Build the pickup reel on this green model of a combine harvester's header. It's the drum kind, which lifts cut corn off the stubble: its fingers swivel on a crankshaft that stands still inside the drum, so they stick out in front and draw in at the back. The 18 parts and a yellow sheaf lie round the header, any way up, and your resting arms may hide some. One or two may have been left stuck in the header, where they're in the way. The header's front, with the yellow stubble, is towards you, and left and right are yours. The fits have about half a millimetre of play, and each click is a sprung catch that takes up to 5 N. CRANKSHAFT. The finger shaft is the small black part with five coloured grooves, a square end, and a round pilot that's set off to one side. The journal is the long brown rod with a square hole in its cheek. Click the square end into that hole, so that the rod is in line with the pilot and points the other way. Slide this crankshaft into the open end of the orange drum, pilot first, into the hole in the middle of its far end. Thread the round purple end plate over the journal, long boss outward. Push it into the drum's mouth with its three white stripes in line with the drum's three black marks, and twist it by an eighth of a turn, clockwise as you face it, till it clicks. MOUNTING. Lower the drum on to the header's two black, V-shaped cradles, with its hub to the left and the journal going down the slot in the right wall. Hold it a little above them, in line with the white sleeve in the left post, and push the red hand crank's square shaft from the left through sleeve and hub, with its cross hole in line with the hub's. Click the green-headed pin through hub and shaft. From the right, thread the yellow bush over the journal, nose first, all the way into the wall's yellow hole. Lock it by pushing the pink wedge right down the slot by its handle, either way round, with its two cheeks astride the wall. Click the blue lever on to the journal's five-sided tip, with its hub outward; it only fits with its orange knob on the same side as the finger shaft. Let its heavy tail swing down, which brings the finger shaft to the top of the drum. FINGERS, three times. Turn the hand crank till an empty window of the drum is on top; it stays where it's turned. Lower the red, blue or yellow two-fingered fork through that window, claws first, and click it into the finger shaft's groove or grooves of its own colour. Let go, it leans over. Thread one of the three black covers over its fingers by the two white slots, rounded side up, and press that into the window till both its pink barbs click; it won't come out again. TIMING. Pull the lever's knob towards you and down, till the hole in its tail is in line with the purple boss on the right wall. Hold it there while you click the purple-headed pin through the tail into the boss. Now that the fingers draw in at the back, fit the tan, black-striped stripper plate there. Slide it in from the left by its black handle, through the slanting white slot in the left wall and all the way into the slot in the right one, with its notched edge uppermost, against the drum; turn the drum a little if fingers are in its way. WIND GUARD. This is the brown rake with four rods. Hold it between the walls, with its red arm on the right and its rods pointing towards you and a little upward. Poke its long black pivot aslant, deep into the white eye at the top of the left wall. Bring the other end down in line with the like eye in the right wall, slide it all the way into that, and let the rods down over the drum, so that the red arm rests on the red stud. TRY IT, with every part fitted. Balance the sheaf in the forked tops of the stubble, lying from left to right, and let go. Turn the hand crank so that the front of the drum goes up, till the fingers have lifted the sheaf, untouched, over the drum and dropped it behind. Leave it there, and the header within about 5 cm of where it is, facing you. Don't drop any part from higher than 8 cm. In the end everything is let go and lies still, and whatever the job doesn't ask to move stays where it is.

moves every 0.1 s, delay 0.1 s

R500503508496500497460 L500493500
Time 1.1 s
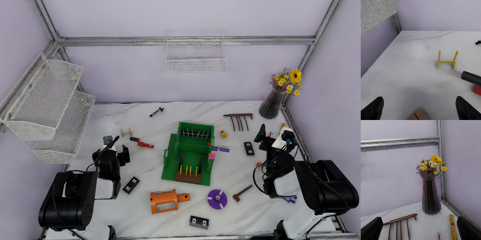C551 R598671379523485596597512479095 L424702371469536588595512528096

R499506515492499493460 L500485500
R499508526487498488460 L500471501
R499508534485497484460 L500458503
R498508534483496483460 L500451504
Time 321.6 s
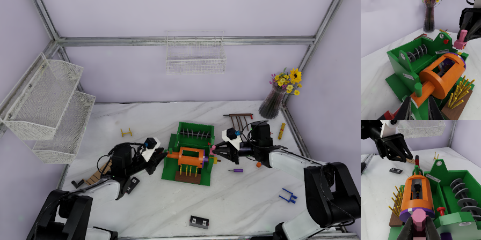C551 R532684358406531515517503599013 L485685356575527561562505422023

R497503494504497503490
R497499494504497503490
R497498494504497503490
R497498494503498502490
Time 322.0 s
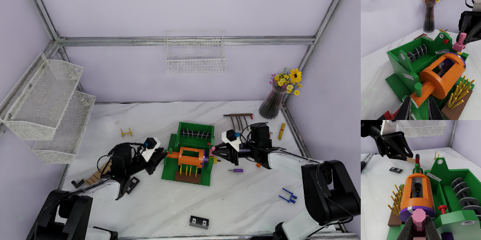C551 R531685358406530514516503599013 L485685356575527561562505422023

R497498494503498502490
R497498494502498502490
R497498494502498502490
R498498495
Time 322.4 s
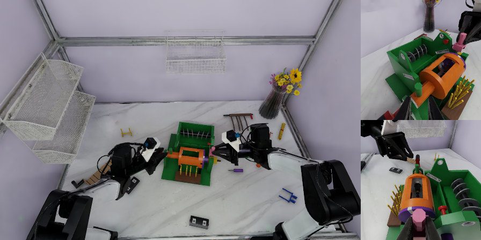C551 R531685358405529514515501599013 L485685356575527561562505422023

R498498495
R499498497
R500495499
R500494501
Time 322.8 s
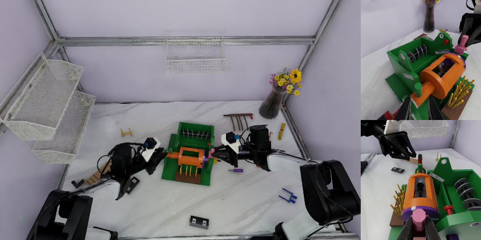C551 R531686356405529513514502599013 L485685356575527561562505422023

R500494501
R500495501
R500495501
R501495501
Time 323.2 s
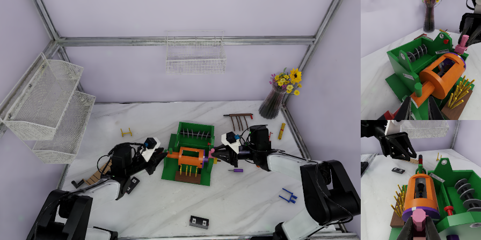C551 R531685356405528513514502599013 L485685356575527561562505422023

R501497501
R501498501
hold
hold
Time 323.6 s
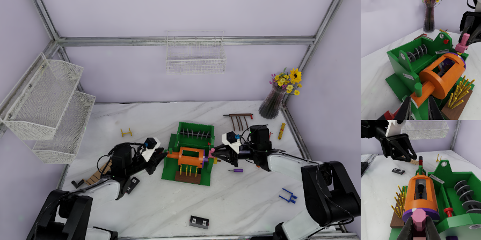C551 R531685356405528513514501599013 L485685356575527561562505422023

hold
R502502501
R503505501500501500490
R503505501
R503506501
R503508500
R502510499
R501512497
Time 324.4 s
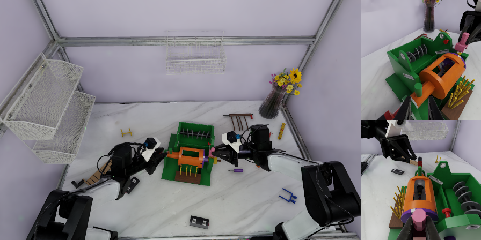C551 R531684356405527513514500599013 L485685356575527561562505422023

R501515497
R501516498
R501514500498500500490
R501513501
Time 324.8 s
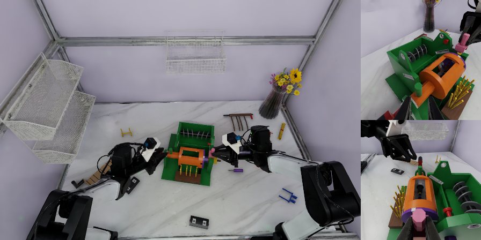C551 R531685356405527514514498599013 L485685356575527561562505422023

R501513500
R501512499
R501511499
R501512499
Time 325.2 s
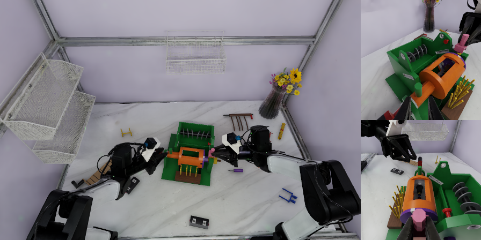C551 R531685356404526514513497599013 L485685356575527561562505422023

R501511499
R501508499
R501503500
hold
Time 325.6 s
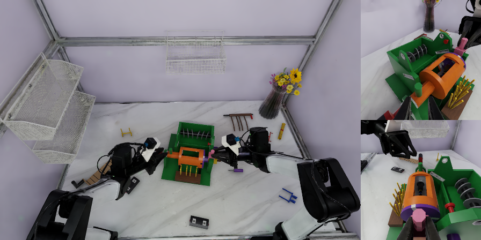C551 R531688356405527513514500599013 L485685356575527561562505422023

hold
R502503500
R504505501499501501490
R503507500
R500507499
R500508499
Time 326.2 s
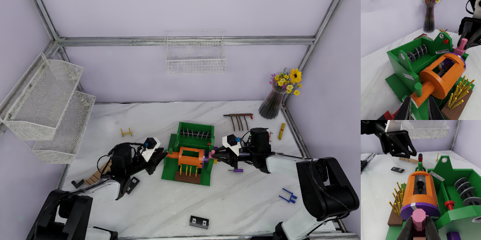C551 R531689356404526513514500599013 L485685356575527561562505422023

R500509500
R500509500
R500509500
R501507500497501498490
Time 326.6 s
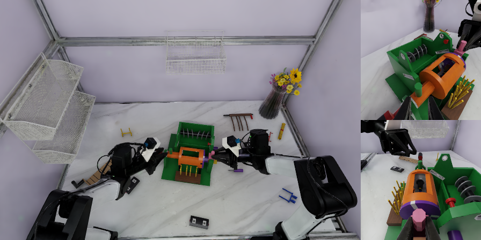C551 R531690356404525513514499599013 L485685356575527561562505422023

R501507502497502497490
R502510502495503496490
R503512502494504495490
R503512502494504495490
R503512502494504495490
R503511502494504496490
R503511502495504496490
R503511502495504496490
R503512502494504495490
R502511501495503496490
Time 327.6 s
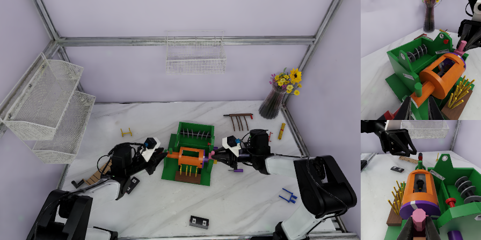C551 R531690356404525513514500599013 L485685356575527561562505422023

R502510501495503496490
R502510501496503496490
R502510501496503496490
R503514500495504496490
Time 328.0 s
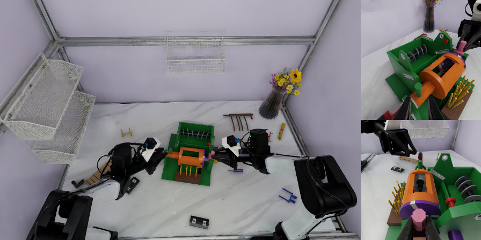C551 R531690356404526513514501599013 L485685356575527561562505422023

R503517500494504495490
R503517499494504495490
R504519499492505495490
R504522498491505494490
R504523498491505494490
R504526497490505493490
R505529496489506493490
R505529496488506493490
R505529496488506493490
R505529496489506493490
R505529496489506493490
R505529496489506493490
R505529496489506493490
R505529496489506493490
R505529496489506493490
R505529496489506493490
R504521497492504494490
R502513498494503496490
R501505499497502498490
R500497500500500500490
R500498500500500500514
R500499501500501499512
R500499501499501499510
hold
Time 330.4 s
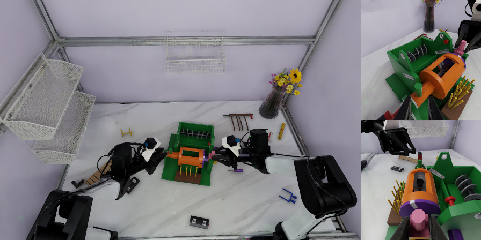C551 R531690356404526513514502599024 L485685356575527561562505422023

R500498500
R500498500
R504497500
R508496499
R515495498
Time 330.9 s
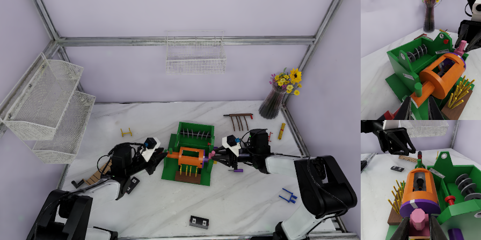C551 R532691356405527513515503599024 L485685356575527561562505422023

R518493497
R515492497
R511489496504497502500
R507484496506495503500
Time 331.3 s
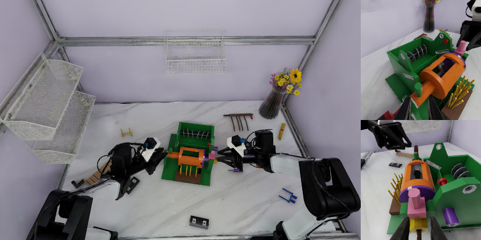C551 R538693356406531516519508598024 L485685356575527561562505422023

R507480497507495503500
R506479497508495504500
R506480496507495504500
R506481496507495504500
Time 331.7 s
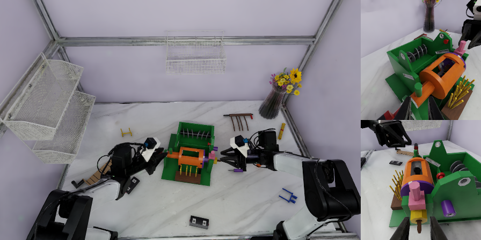C551 R541692355406531515519507598024 L485685356575527561562505422023

R504481498507495504500
R501481498507496505500
R498482498507496505500
R497482499507496505500
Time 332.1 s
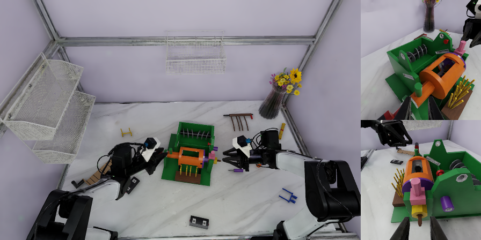C551 R543692355406532515518507598024 L485685356575527561562505422023

R497483499507496505500
R498484499506496505500
R498485500506496504500
R499489501505498503500
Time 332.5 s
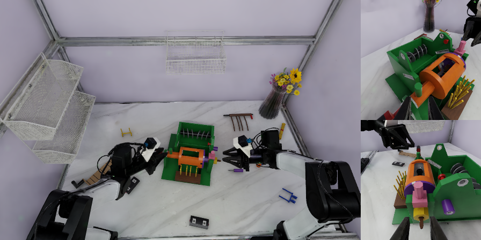C551 R542689354405529514516505599024 L485685356575527561562505422023

R499493502504499502500
R500497501
hold
hold
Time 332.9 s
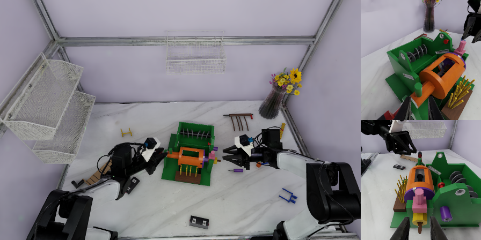C551 R542687355404526513514501599024 L485685356575527561562505422023

R500502500
R500503499
R500503499
R500503499
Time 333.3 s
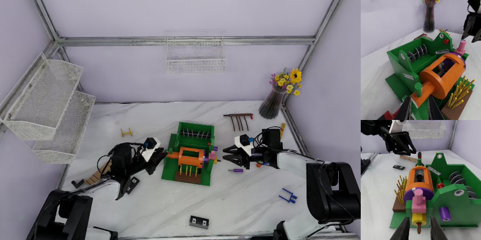C551 R542687355404526514514500599024 L485685356575527561562505422023

R500503499
R500503499
R500503499
R500503499
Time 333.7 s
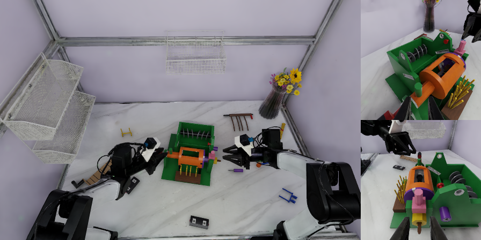C551 R542687355404526514514501599024 L485685356575527561562505422023

hold
hold
hold
hold
R503502505495503498513
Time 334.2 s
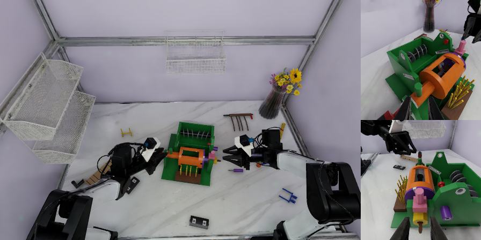C551 R542687354404526513514502599024 L485685356575527561562505422023

R506504509491505497513
R509506515485509496508
R513506520481512496500
R515508523478514496500
